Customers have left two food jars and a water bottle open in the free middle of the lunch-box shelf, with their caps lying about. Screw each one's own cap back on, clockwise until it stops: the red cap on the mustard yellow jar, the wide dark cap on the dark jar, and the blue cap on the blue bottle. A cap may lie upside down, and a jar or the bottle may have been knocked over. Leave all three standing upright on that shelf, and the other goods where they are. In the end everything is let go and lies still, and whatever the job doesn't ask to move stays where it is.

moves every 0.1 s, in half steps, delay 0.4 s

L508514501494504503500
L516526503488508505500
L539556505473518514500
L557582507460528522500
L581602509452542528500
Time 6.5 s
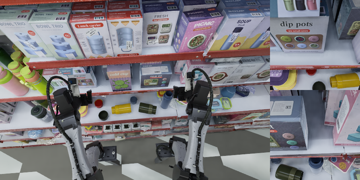C560 R563670354496556583600500505094 L426670348495554584600499506093

L589614508447546533500
L597610504449550537500
L598602499455550538500
L588586496463546539500
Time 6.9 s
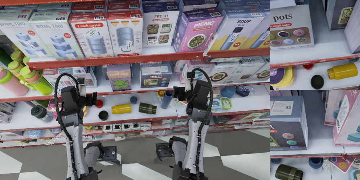C560 R563670354496556583600500505094 L435676349502563577600505493093

L582578497467544539500
L576568499473540537500
L576556501477538534500
L567534504486532527500
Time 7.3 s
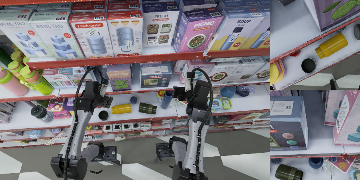C560 R563670354496556583600500505094 L456697351511585551589514457093

L555522505492526521500
L526506504497514512500
L508496505501506508500
L498488504
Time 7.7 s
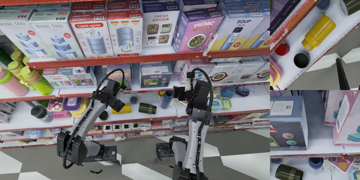C560 R563670354496556583600500505094 L471710350506594534573519435093

L498488504
L498488504
L500488504
L500488504
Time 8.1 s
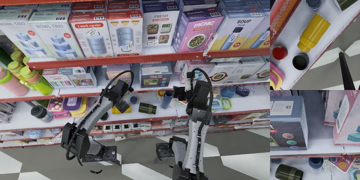C560 R563670354496556583600500505094 L474712350503595532568521430093

L500488504
L500488504
L500488504
L500488504
L500490504
L500496500
hold
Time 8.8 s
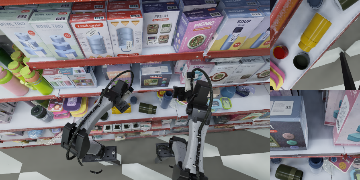C560 R563670354496556583600500505094 L474712350503595532568522430093

hold
hold
L505514506506510497500
L509528515511520493500
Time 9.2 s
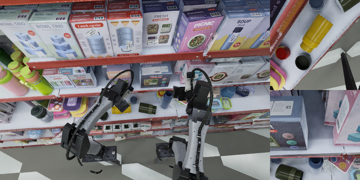C560 R563670354496556583600500505094 L474711351503594533568523430093

L508558521521536490500
L508576523529548485500
L500584524531552483500
L500582528535556483500
L499580532535556483500
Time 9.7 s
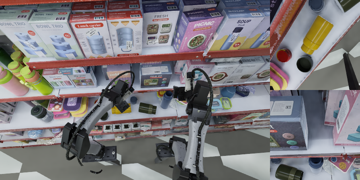C560 R563670354496556583600500505094 L474714351504594535564524427093

L497578530535558485500
L496570541541560484500
L494568545545564486500
L478566546551562485500
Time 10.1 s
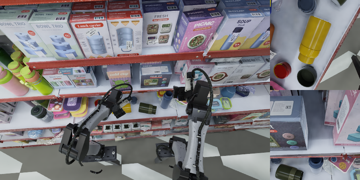C560 R563670354496556583600500505094 L469734350516591538545528415093

L464562549555560487500
L451568540547540488500
L447570533539524491500
L484562527527518492500
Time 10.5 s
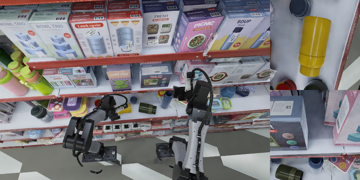C560 R563670354496556583600500505094 L464748352527586542528535411093

L519552528519516490500
L538530527513516491500
L540514527511514491500
L528498518509508491500
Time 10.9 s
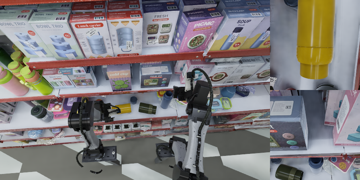C560 R563670354496556583600500505094 L451767356535580548519544412093

L518496504505506490500
L514496495503504490500
L513498493501504490500
L513498491501504490500
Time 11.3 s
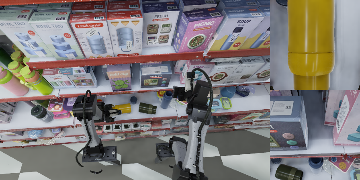C560 R563670354496556583600500505094 L455772359538579548514547413093

L513500491499504490500
L513500489499504490500
L513500489499504490500
L513500489499504490500
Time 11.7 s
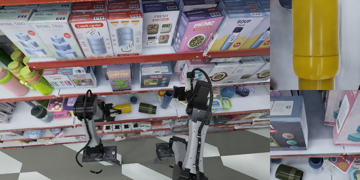C560 R563670354496556583600500505094 L455772360538578550513549414093

L513500489499504490500
L513500489499504490500
L511500489499504490500
L511498491499504492500
L509498491
L507500491
L505500492
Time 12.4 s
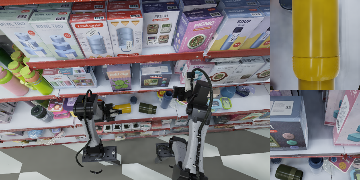C560 R563670354496556583600500505094 L456772360540577550513549414093

L503500492
L503500492
L503500492
L503500492
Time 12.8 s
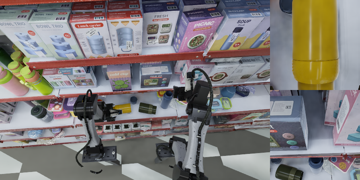C560 R563670354496556583600500505094 L457771360542576549513549414093

L503500492
L503500492
L505500492
L505502492
L503502492
L501502492
L508512503500498498500
L515522515
L519534528500494500500
L522534542502494500500
L520538546504492502500
L518542543502492502500
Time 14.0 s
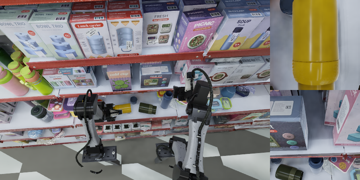C560 R563670354496556583600500505094 L458773360542576549513548413093

L517544539500492502500
L519544536500492502500
L515536531500492502500
L510530523500494502500
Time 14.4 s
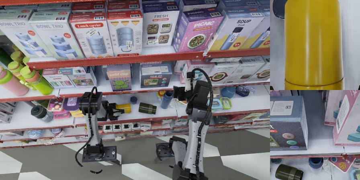C560 R563670354496556583600500505094 L462780365543576548512548413093

L501516514500494502500
L497508510500494502500
L497502506500494502468
L496502504500494502468
